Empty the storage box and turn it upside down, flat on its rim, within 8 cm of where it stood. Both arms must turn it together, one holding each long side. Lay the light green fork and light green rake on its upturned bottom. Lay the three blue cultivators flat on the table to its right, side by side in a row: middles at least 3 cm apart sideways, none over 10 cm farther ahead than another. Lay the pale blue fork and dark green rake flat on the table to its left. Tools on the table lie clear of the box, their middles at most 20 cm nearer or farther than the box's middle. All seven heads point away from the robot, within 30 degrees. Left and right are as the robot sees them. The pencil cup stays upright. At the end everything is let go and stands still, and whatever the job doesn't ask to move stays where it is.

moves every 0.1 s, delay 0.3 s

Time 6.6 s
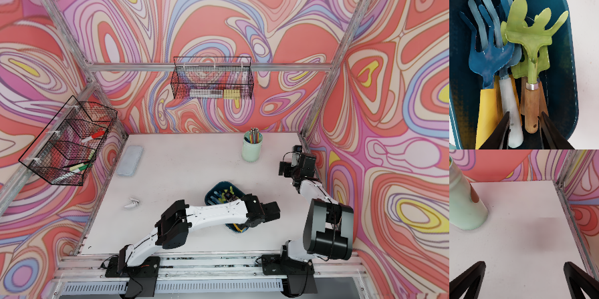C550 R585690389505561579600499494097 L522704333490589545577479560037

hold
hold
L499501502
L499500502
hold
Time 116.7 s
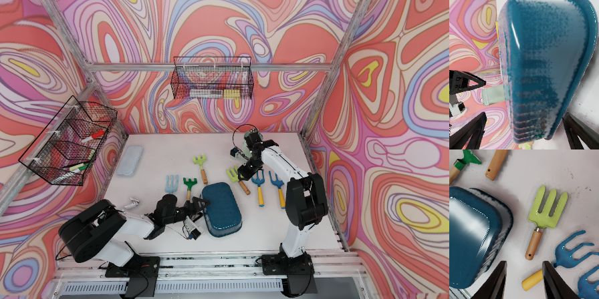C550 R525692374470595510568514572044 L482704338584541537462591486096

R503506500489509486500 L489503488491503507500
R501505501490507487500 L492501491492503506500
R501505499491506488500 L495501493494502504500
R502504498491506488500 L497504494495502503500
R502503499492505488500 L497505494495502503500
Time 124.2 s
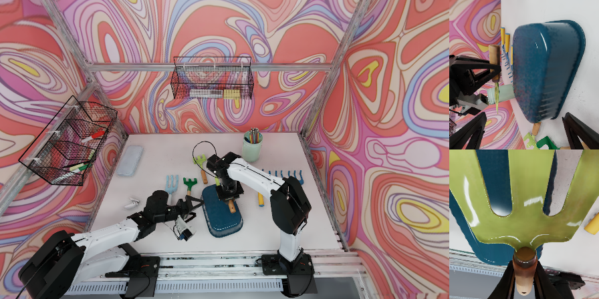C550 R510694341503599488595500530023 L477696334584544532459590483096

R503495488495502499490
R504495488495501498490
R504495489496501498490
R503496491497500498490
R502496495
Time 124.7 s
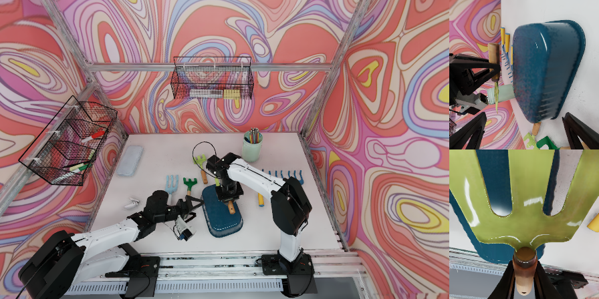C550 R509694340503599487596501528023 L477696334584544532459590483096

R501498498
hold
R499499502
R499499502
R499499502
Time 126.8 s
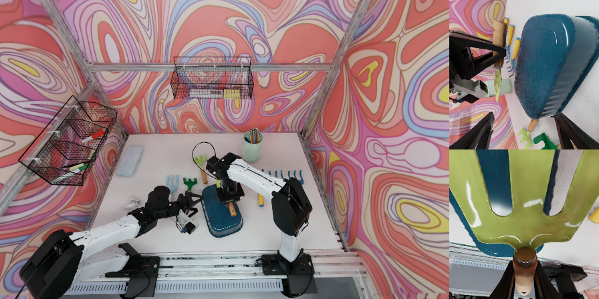C550 R510693337505599484596500528023 L478692339581547536464588468067

L496511509473481502500
L496510509474481502500
L496511508474481501500
L496511508474481501500
L497510507475480501500
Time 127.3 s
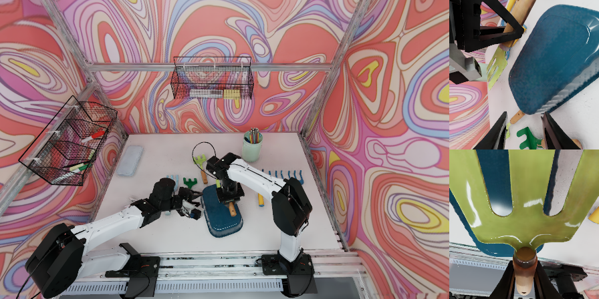C550 R510693337505599484596500528023 L478692345574556538474575439044

L497509508475479502500
L496509508476479502500
L496510508477479502500
L495511507477478502500
L496512506477478502500
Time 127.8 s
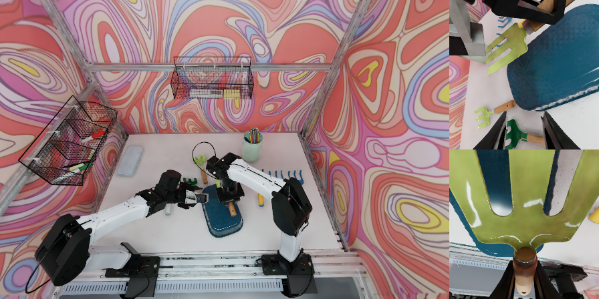C550 R510693337505599484596500528023 L478692351565566538493555417044

L496510507478478502500
L496510507479477502500
L495510507479477502500
L495510507480476503500
L495511507480476503500
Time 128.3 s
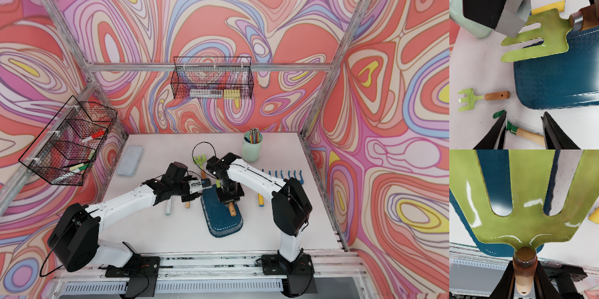C550 R510693337504599484596500528023 L478692357555575537518533407044

L496509508481475503500
R500501498 L497507508482475503500
R500506498 L498506509484475503500
R500510498499501500490 L496508507484475504500
R500518499 L495512505483475504500
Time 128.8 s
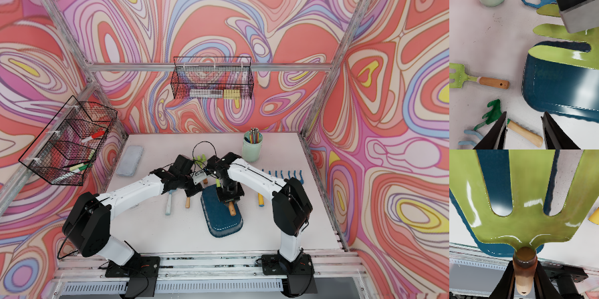C550 R510692338504599484596501527023 L477693362543583535545514412044

R501525498 L495513504483475505500
R502527499499502499490 L495512504484474505500
R500528500 L495512504485474506500
R500523501 L494512504485474506500
R500520500 L494512504486474507500
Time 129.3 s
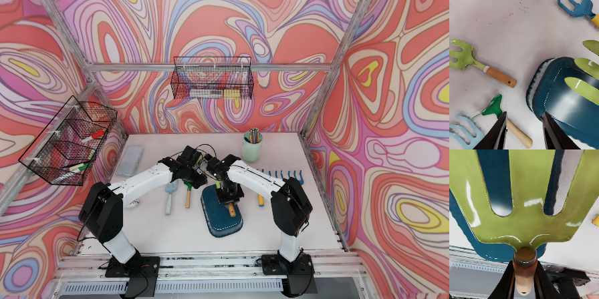C550 R510696338503599485596501527023 L478693370533589533570501429044

R501516500 L493513503486473507500
R502514498498502498490 L492513503487473508500
R503513497497502498490 L492513502487473508500
R504513497497501497490 L492513502488473509500
R504512496497501497490 L492514502489472509500
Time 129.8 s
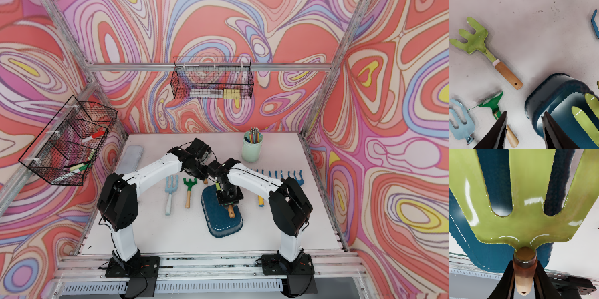C550 R509700338501599487596502527023 L479693376521593529589494456044

R504512496497501497490 L491515501489472510500
R504511497497501497515 L490515501490472511500
R502508498498501498516 L490515501490472511500
R501499499499500499513 L489515500491473512500
R501491500 L489515498491475512500
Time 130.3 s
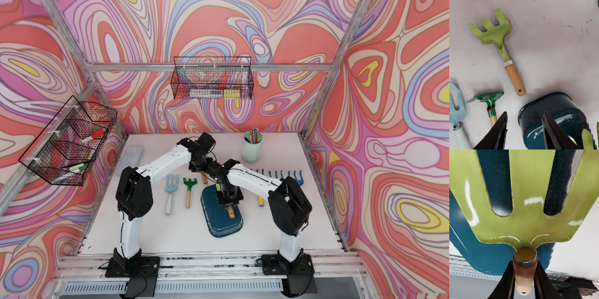C550 R510702338502599486597501526024 L479694383508596526599494489044

R501481499 L488515494492479512500
R501474499 L487514491492484511500
R500474500 L487513487493489510500
R501475499 L489511486494494509500
R503476498 L490511487494498509500
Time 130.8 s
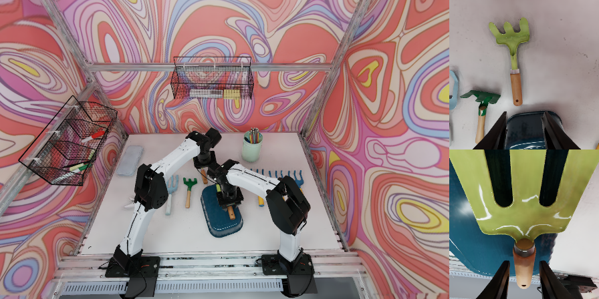C550 R510702338504599484597500525037 L480696390497597522598498521044

R503476498 L492510488495500508500
R502477498 L493510489495501507500
R502479498 L493511489495501507500
R502480498 L494510490495501507500
R502479499 L496509493496501505500
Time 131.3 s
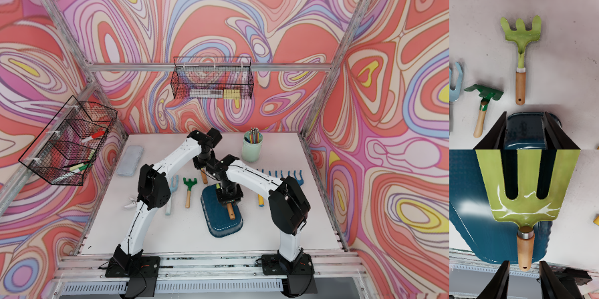C550 R510696338504599484597500525037 L478696389493598520596501529044

R501479499 L497504496498501503500
R501480499 L499498500
R501483499 L500496502
R502486499 L500496501
R501486499 L501496501
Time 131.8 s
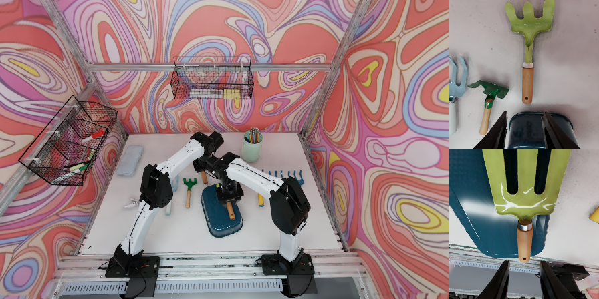C550 R510693338505598483597500525037 L477700386487598515596509528044

R501487500 L501496501
R500487500 L501496501
R500488500 L501496501
R501491500 L501496501
R501495500 L501496501
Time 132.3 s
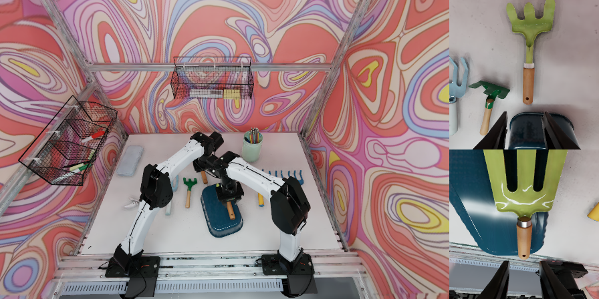C550 R510691337505598483597499525037 L477700386486598515596509528044

L501496501
L501496501
L501497501
L501497501
L501497501
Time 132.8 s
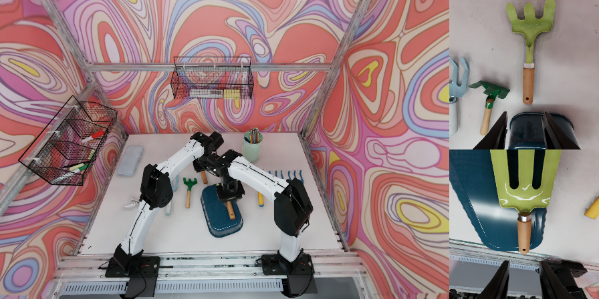C550 R510688337504599484597500525037 L477700386486598515596509527044

L501497501
L500497501
L500497501
L500498501
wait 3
R507500501502501501500 L499508501500500500493
R515498503504502502500 L499515503500500500493
R529497504507504502500 L497525504
R540495506510505503500 L497531506
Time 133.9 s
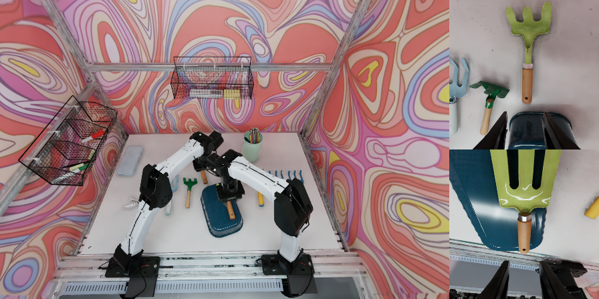C550 R510688337504599484597500525037 L477699386487598516596508527043

R535495506510504502500 L497527506
R536498508511503501500 L497524508
R537503510512503501500 L496525508
R539506509511503500500 L495527506
R542506511513504499500 L494529505
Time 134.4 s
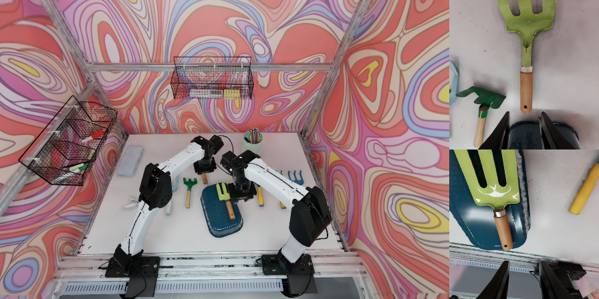C550 R521686339499600492598503518037 L477706387487598516596508526038

R542506513514504499500 L494530504
R534507510512502498500 L494528503
R528507510510502498500 L494529502497499501500
R523508510510501498500 L494530502497499502500
R516508507507500498500 L494531500496499502500
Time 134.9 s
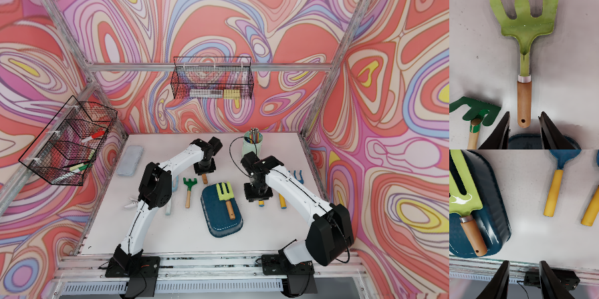C550 R537687341497600504599503510037 L477711389489598519596506526038

R511506506505499498500 L493531499496500502500
R504503505504498498500 L493530497495500503500
R503504503503498498500 L493529496495499503500
R503504502 L494525497495499503500
R503504501 L494525496495499503500
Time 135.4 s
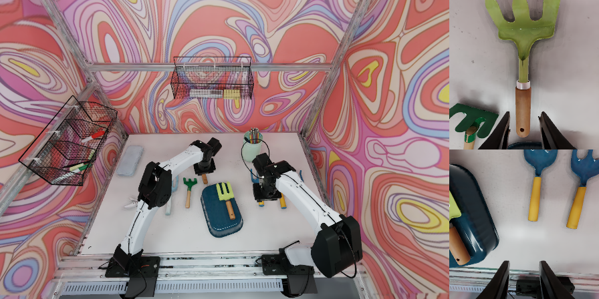C550 R544688343498599511600501507037 L476713391490597520596505526038

R502503501 L493525496494499503500
R501501501 L493525496494499503500
L494522496495499503472
L497513497497500501472
L499503498499500500486
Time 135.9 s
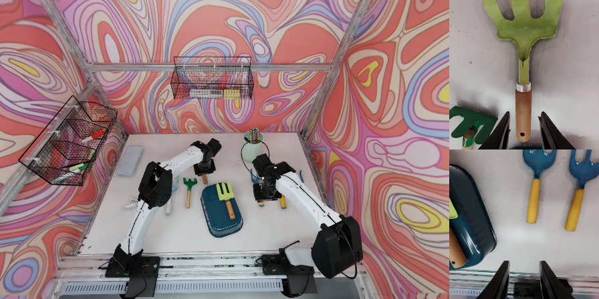C550 R545689343499599513600500508037 L476716391489597519596506526038

L500503498499500500487
L500503498499500500488
L500503498499500500488
L500503498
L500503498
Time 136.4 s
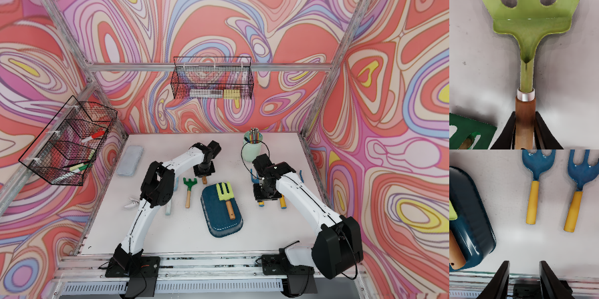C550 R545689343499599514600499508037 L475719391487598517596508527023

L500496498
L499490498
L499477497
L500464497
L502451492
L505443489
L503453487
L505451478502499499490
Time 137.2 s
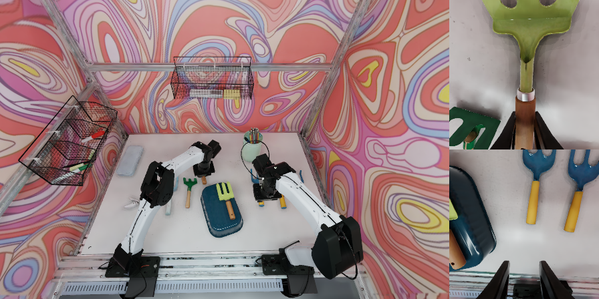C550 R545689343499599514600499508037 L475716389487598515596509526023

L511445471504498498490
L513443471505498497490
L515446466505498497490
L513454463504498498490
L510461462503497499490
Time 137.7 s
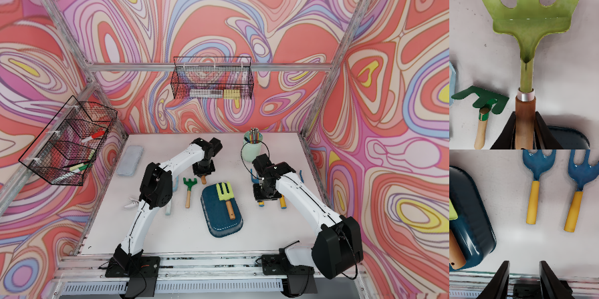C550 R545689343499599514600499508037 L476708384485598511596511527023

L511462460503497498490
L512462459504496498490
L510462462504496497490
L511464460505496497490
L511467459504496497490
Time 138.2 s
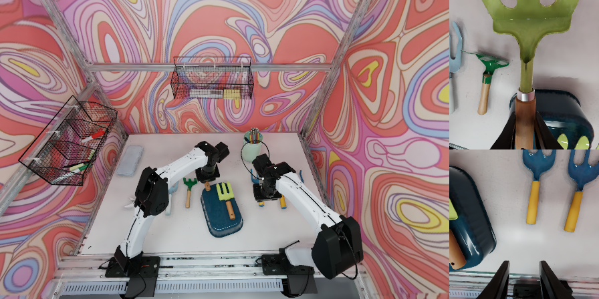C550 R545689343499599514600499508037 L482700370485598511596511527023

L510470461504496498490
L511472460504496498490
L510474458504496498490
L508476460504496498490
L507477464504496498490
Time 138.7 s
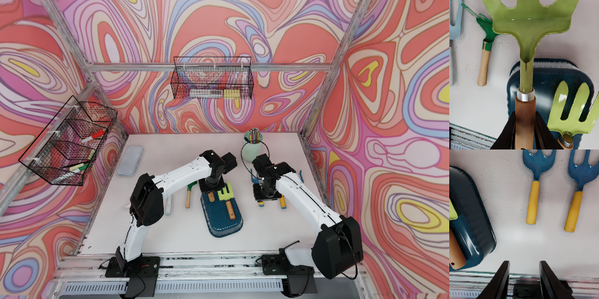C550 R545689343499599514600499508037 L487696354485598511595511529023

L505479471504495497490
L503481476504495497490
L502481480504496497490
L503480484504497497490
L503479490504498496490
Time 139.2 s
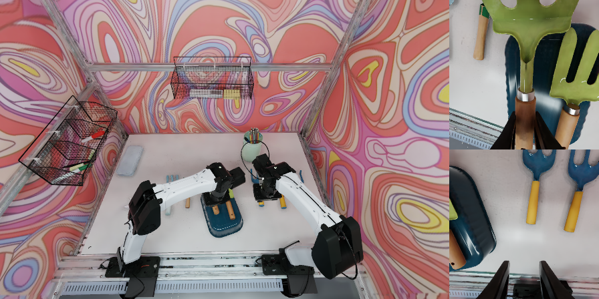C550 R545689343499599514600499508037 L492696340484598511595512530023

L502479491504498496490
L501480492504498496490
L502481490504499496490
L503481489504499496490
L504481490504499496490
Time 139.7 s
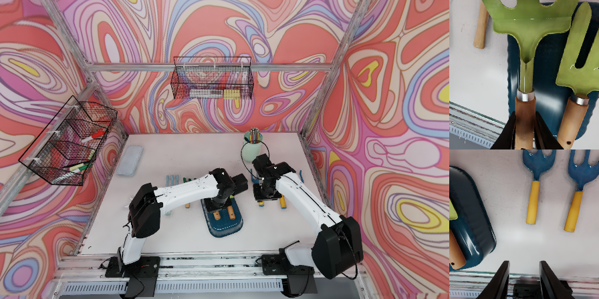C550 R545689343499599514600499508037 L493697335483598511594513533023

L504480492504499495490
L503479495504499495490
L501479497504500495490
L501478498504500495490
L501478498504500496490
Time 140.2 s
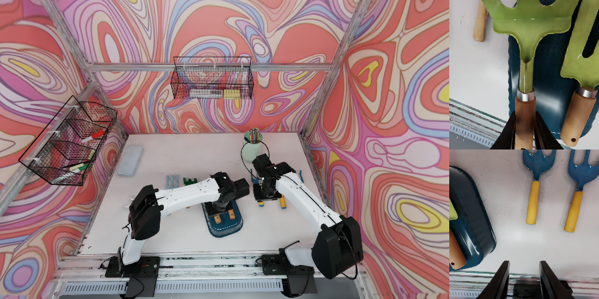C550 R545689343499599514600499508037 L493698332482598511593513533023

L502478499504500496490
L501480499504500496490
L500485500503500498490
L499491501
L499497502
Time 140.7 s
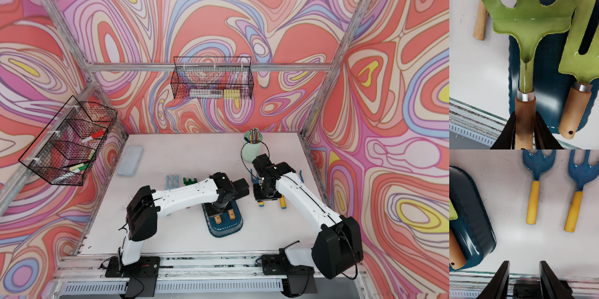C550 R545689343499599514600499508037 L494695331485598512594510534023

L499501502
L499502501
L500503501
L500503500
L501503500
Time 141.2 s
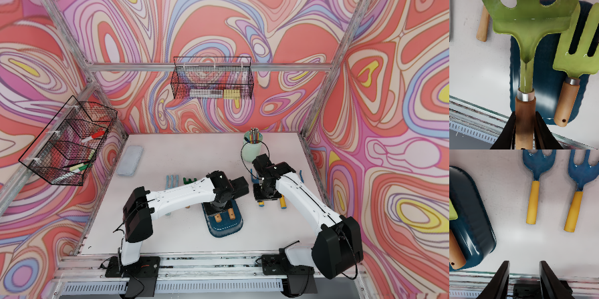C550 R545689343499599514600499508037 L494692332487598514594507534023

L501503500
L500503500
L500503500
L500503500
L500508500
L500512501
L501520501
L501527501
L501530501
L502529502
L503523503
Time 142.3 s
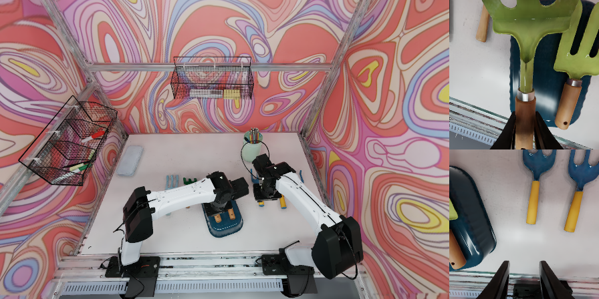C550 R545689343499599514600499508037 L494694332486598515594508534023

L503517503
L503512503
L501509502
L500508501
L499508501
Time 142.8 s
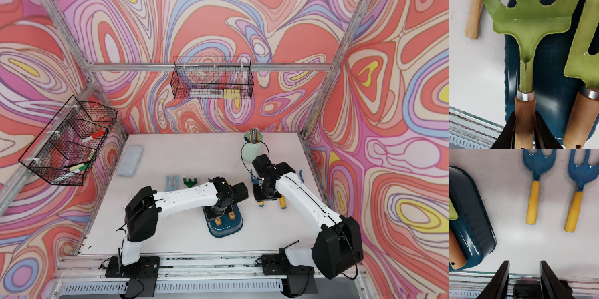C550 R545689343499599514600499508037 L494701332486598514594509534023

L498508501
L498507500
L498506500499500501515
L499503500500500500516
L500502501500500500512
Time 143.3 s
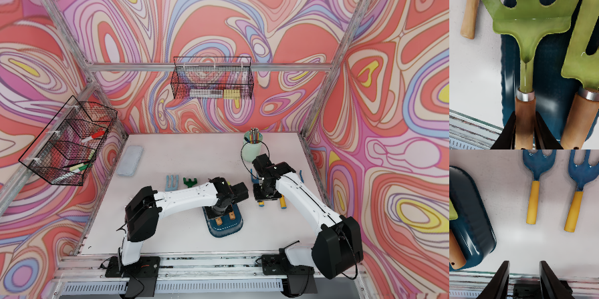C550 R545689343499599514600499508037 L494702332487598515594508534023

hold
hold
hold
L500493500
L500486500
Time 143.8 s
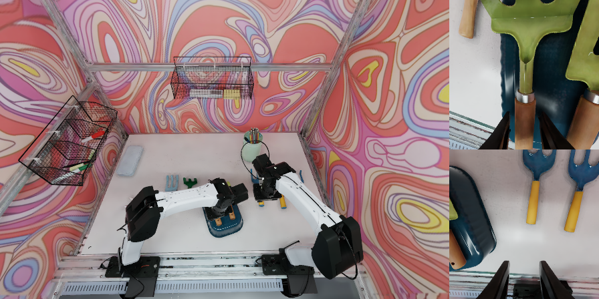C550 R545689343499599514600499508037 L494703332486598515594508534037

L498473500
L497461500
L485457502500503500500
L473457503500505500500
L459464506500507499500
L451469509501508498500
L454478508501509498500
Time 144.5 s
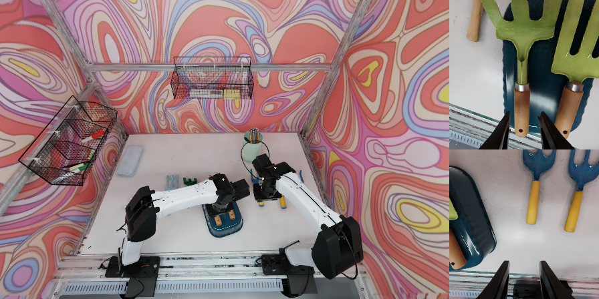C550 R545689343499599514600499508037 L495696333487598515594507533037

L459485510502510497500
L463490512503511496500
L464492513504511495500
L469492513505511495500
L476492512506510494500
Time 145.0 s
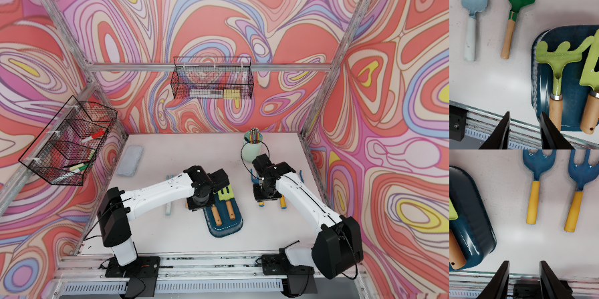C550 R545689343499599514600499508037 L477689335488598515596508526037

L482494510505509495500
L485494510505508496500
L489494509505507496500
L494493507504505496500
L495492506504504496500
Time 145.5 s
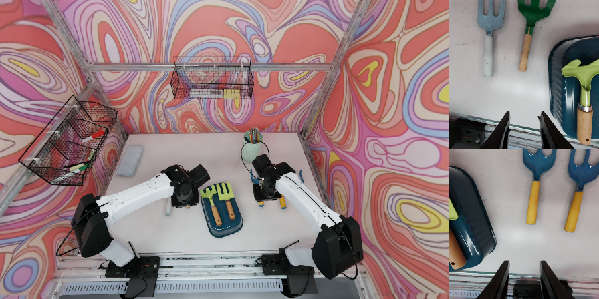C550 R545689343499599514600499508037 L463689339491598518598506517037

L496493506504503496500
L493494505504503496500
L493493505504502496500
L493493505504502496500
L495492505504502496500
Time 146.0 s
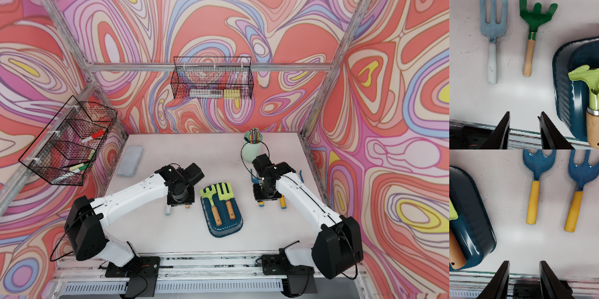C550 R545689343499599514600499508037 L460690340492598519599505512037

L498493504504502496500
L500492503503501496500
L501492503503501496500
L502492503503500496500
L502492503503500496500
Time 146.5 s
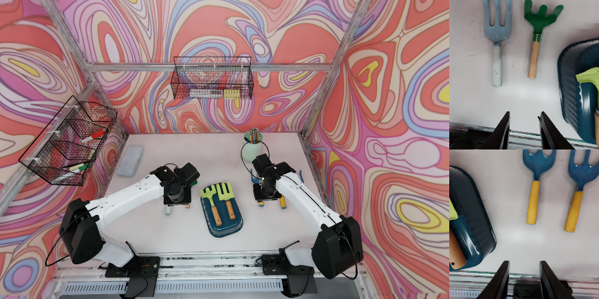C550 R545689343499599514600499508037 L456691341492598520599506510037

L502492502503500496500
L501493502503500496500
L501495501502500497500
hold
hold
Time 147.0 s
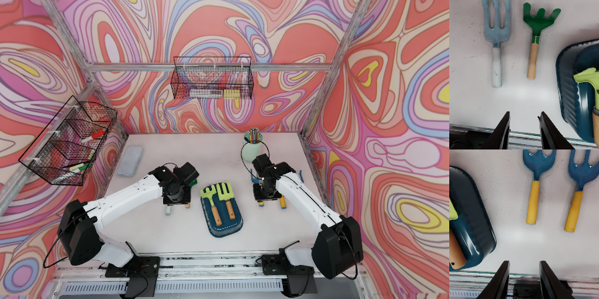C550 R545689343499599514600499508037 L456689341494597522599504509037

L501502499
L501502499
hold
hold
hold
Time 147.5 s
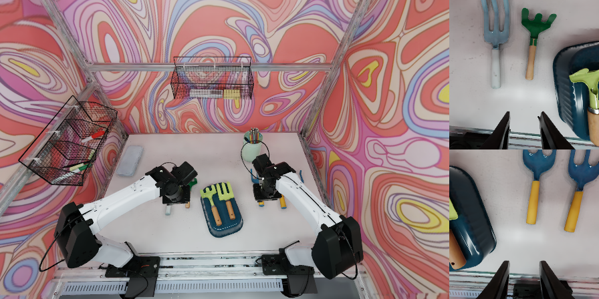C550 R545689343499599514600499508037 L457688342496597524600502509037

hold
hold
hold
hold
hold
